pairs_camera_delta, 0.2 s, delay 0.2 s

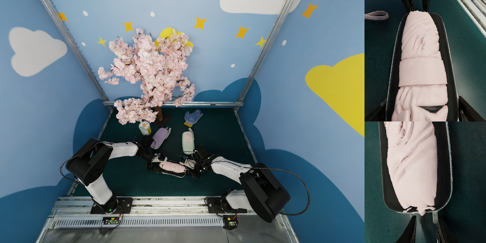R 44 317 750, -52 53 66, 33 -59 74, 27. L -124 282 768, 71 60 37, -28 72 -63, 80. Camera 803, 2 -63 -78

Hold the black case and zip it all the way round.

R: position x=-5 y=-5 z=+0 rotation rx=+0.2 ry=-0.2 rz=+0.7 grip=+1 | L: position x=-1 y=+3 z=+4 rotation rx=+0.2 ry=-1.0 rz=+0.8 grip=-41
